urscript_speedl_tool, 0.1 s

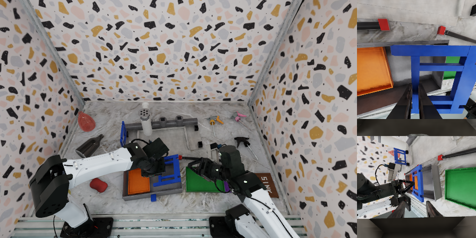R 72 687 314, -74 54 39, 59 81 0, 43. L -76 772 334, 25 95 17, 96 -27 9, 12. Camera 873, 1 77 64, 100 -1 0

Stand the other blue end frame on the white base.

speedl(in_tool([0.011, -0.001, -0.002, 0.03, 0.06, 0.00]), a=5) # right
rq_move(134) # right
speedl(in_tool([0.004, 0.031, -0.002, -0.39, -0.06, -0.01]), a=5) # left
rq_move(255) # left
